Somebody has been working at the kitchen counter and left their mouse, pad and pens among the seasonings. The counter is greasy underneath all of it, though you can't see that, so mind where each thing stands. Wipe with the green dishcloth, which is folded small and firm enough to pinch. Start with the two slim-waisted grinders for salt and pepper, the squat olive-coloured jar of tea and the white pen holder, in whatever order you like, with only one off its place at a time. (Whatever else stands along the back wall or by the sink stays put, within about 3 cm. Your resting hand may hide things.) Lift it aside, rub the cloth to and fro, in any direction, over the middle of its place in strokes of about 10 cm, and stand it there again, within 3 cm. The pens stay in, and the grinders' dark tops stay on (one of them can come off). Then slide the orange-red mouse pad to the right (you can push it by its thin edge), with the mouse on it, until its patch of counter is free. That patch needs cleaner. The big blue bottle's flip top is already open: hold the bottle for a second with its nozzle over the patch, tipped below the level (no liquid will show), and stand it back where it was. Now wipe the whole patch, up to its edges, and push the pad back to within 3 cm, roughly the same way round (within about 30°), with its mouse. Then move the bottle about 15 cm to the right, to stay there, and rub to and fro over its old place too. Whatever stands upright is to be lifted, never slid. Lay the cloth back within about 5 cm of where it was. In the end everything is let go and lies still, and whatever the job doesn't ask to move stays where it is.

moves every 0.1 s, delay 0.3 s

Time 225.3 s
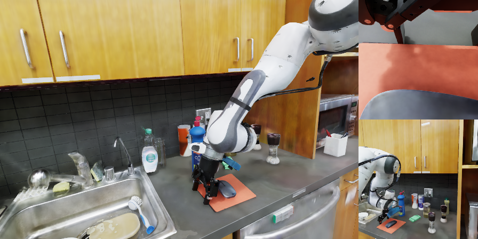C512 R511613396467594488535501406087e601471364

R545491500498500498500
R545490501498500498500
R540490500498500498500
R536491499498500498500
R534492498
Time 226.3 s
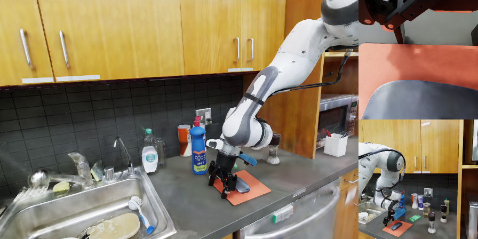C512 R529613402467594488534500406087e612468365

R534494499
R535495499
R535493499
R536491499
R530492496
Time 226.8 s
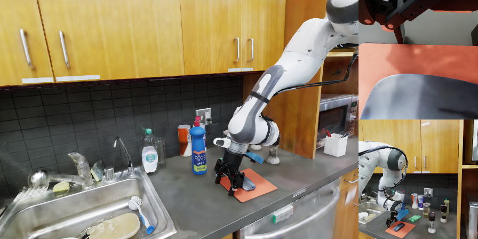C512 R536613404467594488534500406087e616468365

R528493496
R525493495
R524492494
R521493493
R521494494
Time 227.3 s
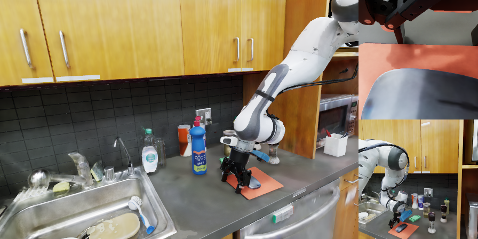C512 R544613407467594488534500406087e621467365

R521496494
R522495494
R523495494
R522496494
R520496493
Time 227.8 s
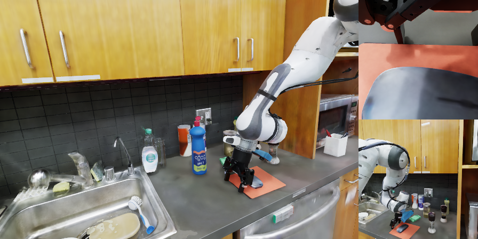C512 R547613408467594488534500406087e623466365

R517495492
R516495491
R516495491
R500500500500500500500
R500500500
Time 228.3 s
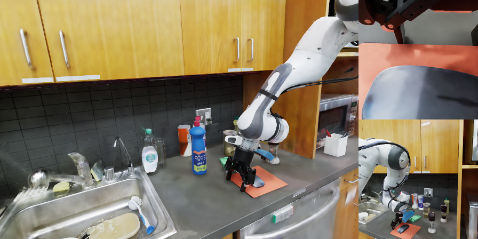C512 R549613409467594488535500406087e624466365

R496499500
R496499500
R496499500
R496499500
R496499500
R496499500
R496499500
R496499501
R496499501
R497499501
R497499501
R498500502
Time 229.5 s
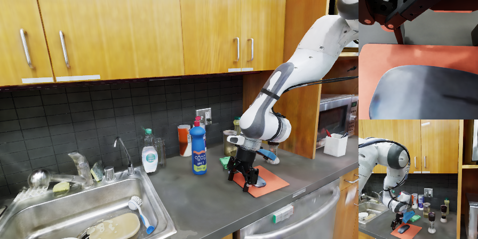C512 R551613408468594487535499406087e625465364

R499500502
hold
hold
hold
R498493500
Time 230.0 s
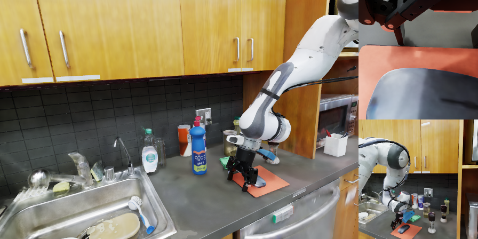C512 R550613409467594488535500406087e624465364

R497486499
R496471499500502498500
R498457500501505496500
R505440504501512492500
R512427504501519489500
R515423505500522492500
R515423505499522496500
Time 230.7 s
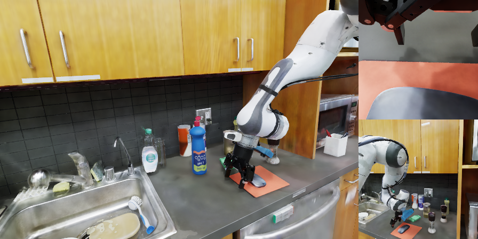C512 R547607409466593490532501405087e624463360

R513428505498521503500
R512434507498520507500
R507440513498519513500
R503443518499517516500
R495456527500515521500
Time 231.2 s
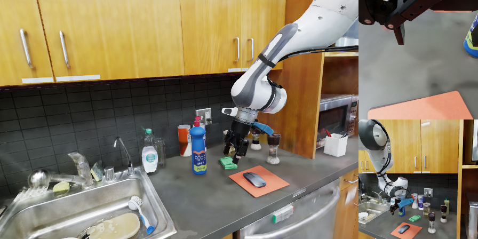C512 R545582414463593498507501400087e620450340

R487467536501513524500
R480484545502509527500
R477497554503507528500
R479506553503505524500
R481512549502503520500
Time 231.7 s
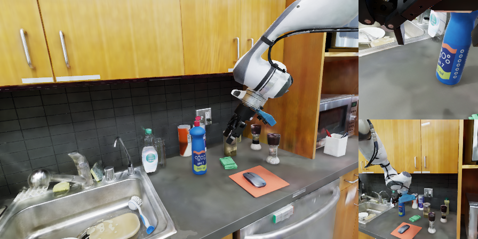C512 R543565423442581510484501401087e618447330

R487510536501502513500
R491505525501501508500
R495499517501501504500
R497495511
R499494508
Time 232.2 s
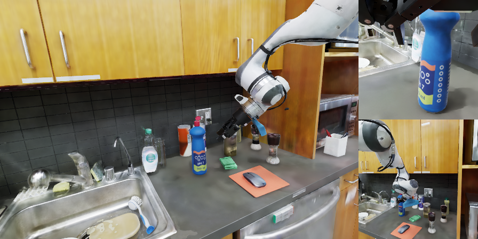C512 R537567436425564516479499402087e624452345

R500494507
R500496505
R500498503
hold
hold
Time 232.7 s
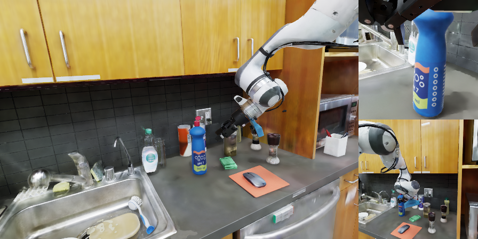C512 R536567439424562517478500402087e625454349

hold
R493503501
R486506503
R470513506
R456519508
R447524509
R444527511
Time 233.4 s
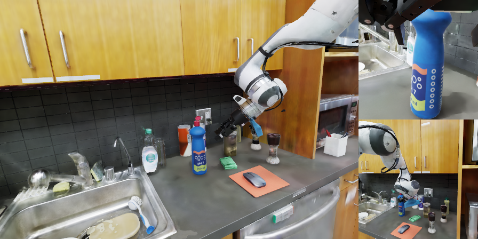C512 R535566440424562518477500403087e625455350

R454525512
R464522512
R479516511
R490510509
R496506507
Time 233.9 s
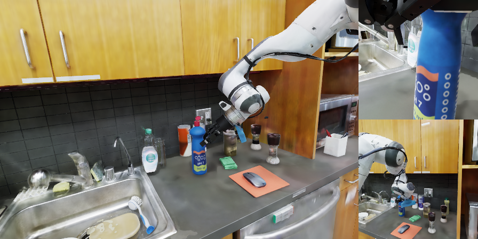C512 R518573442423562518477500403087e622463361

R499504505
R499504503
R499504501
R498504500
R498503500
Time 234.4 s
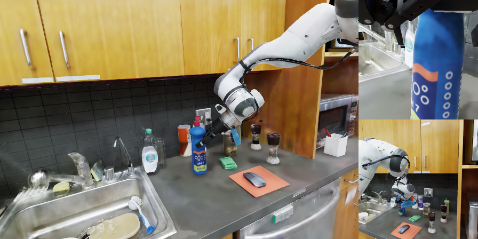C512 R515575444423561518477499403087e621467365

R499502500
hold
hold
hold
hold
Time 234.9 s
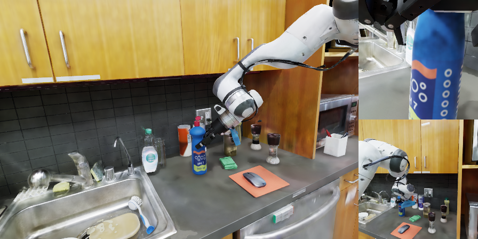C512 R514576444424562517478500402087e620468366

hold
R500499500500499501460
R500499500500499501460
R500500500500499501460
R500500499500499501460
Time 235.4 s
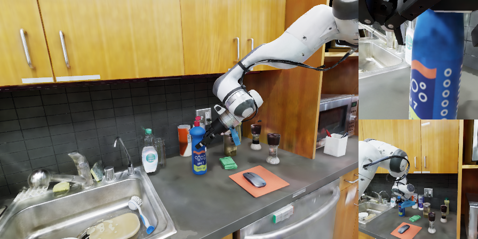C512 R514576445424562517478500403085e620468366

R500500499500499501460
R500500499500499500460
R501500499500499500460
R501500499500499500460
R501500499499500501460
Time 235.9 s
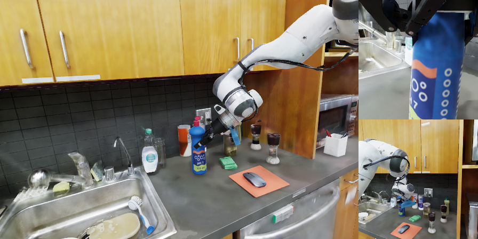C512 R514576445423562517478500402053e620468366

hold
hold
hold
hold
R500491498
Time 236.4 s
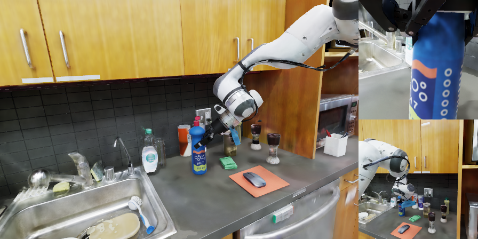C512 R514576445423562517478500402053e620468366

R500482498
R501476497500499499490
R503471496
R511472490499497495490
R520476484498495491490
R534484473496491485490
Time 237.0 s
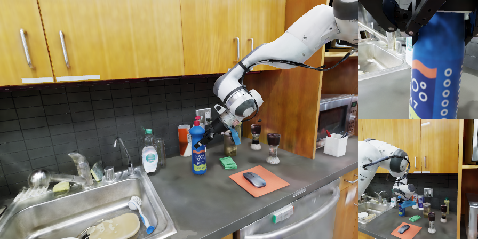C512 R514575445423562516479499402053e620467365

R544489464495488479490
R549491456495486474490
R549490451495485470490
R544487448497484468490
R540484447498484466490
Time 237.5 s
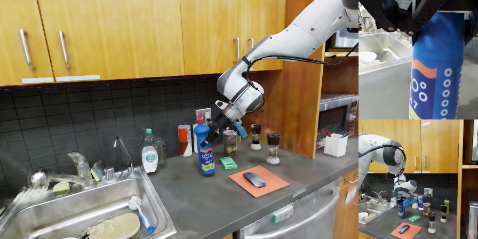C512 R522574439430572503490495401052e620461358

R534483448500483465490
R531482449501483464490
R528483453503483463490
R526485456504484462490
R521488465505485461490
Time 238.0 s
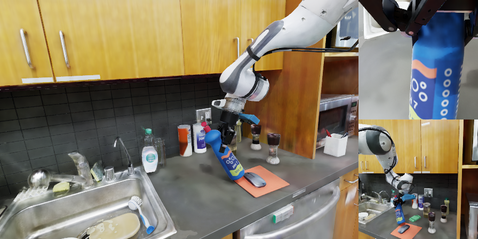C512 R538576419467593482511485402052e616454347

R517491474506487461490
R507495493507484461490
R497500508506482462490
R487504522507479463490
R480508530507477463490
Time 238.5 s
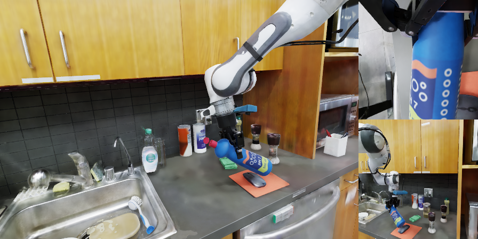C512 R550575401522596481523476406052e610453342

R476510532507475464490
R474509531508475464490
R475506526508478470490
R477503521507482476490
R481498513503488486490
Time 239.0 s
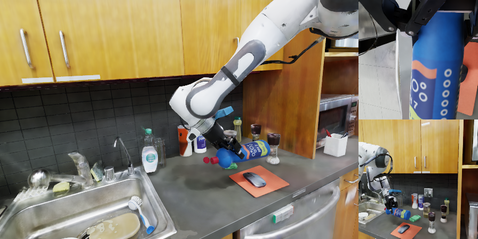C512 R553578407569572502537468413052e594466353

R485492509501493493490
R488488506499496497490
R489486504
R490487502
R489489500
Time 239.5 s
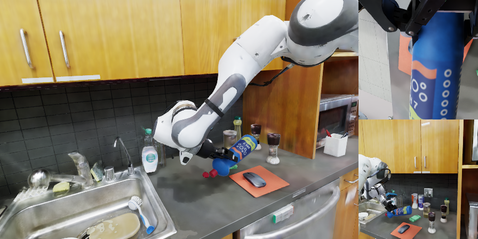C512 R549583413583552520543464417053e580480357

R491492499
R493494499
R497497499
hold
R502500501
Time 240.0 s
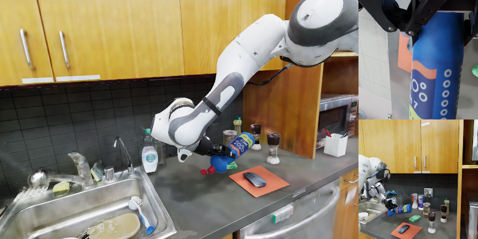C512 R547580414583552521544463418053e580480356

R503501501
R502501500
hold
hold
hold
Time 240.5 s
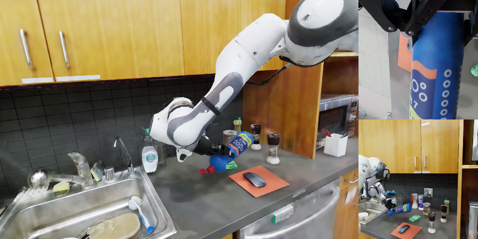C512 R547579414583551522544463418053e579480356

R501500496499504505490
R502499493497507509490
R503496487495514518490
R504494481493519526490
R506491476493525534490
R509487471494528539490
R510485469495530541490
R511484467497531542490
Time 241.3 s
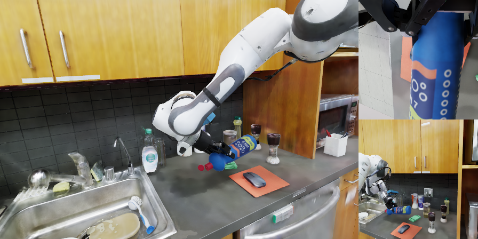C512 R547579412579560512541463417053e583477356

R507482475499531542490
R502481483501530541490
R494479499503527541490
R485477511505525541490
R477476523506522541490
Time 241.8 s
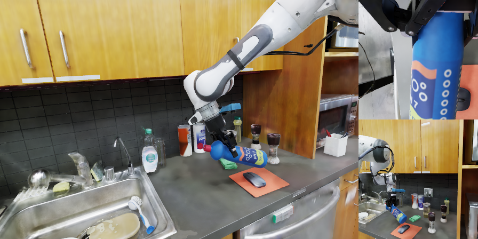C512 R546575405533592482523473407053e605459349

R471476531507519541490
R466479539508518539490
R464482545508517538490
R461488552508518535490
R459494557508519533490
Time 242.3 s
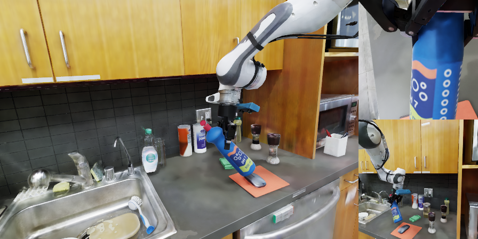C512 R538568411477596483509484402053e615450338

R458503561508519529490
R457509564507519526490
R461512560506517522490
R466512556504516518490
R476512545503513513490
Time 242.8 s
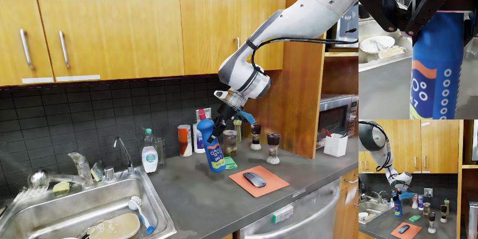C512 R525565427439579500495496400053e616452343

R484512536501511510490
R491511526501508507490
R496511520500507505490e499514518
R499511516500506503490e499512513
R500510514500506502490
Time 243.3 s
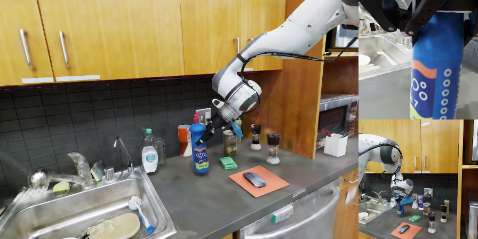C512 R515571440427568512484500401053e616461357

R500507513500506502490
R500503513500506501490
R500500512500506501490
R501500511500506501490
R501500511500506501490
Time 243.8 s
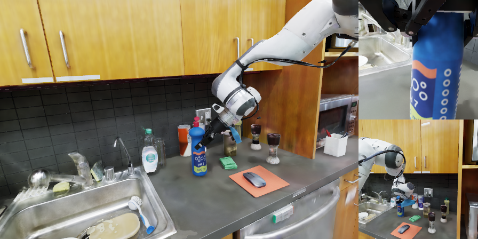C512 R514576442425566512484500401053e616465362

R501500511499506501490
R501500509499505500490
R500500506500503500490
R500500503
hold
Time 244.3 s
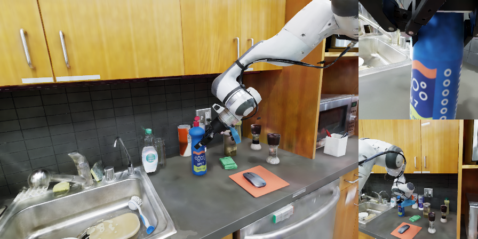C512 R514576443425565515481500402053e616465362

hold
hold
hold
R500500499499500500534
R500500499499500500534
R500500499499500500534
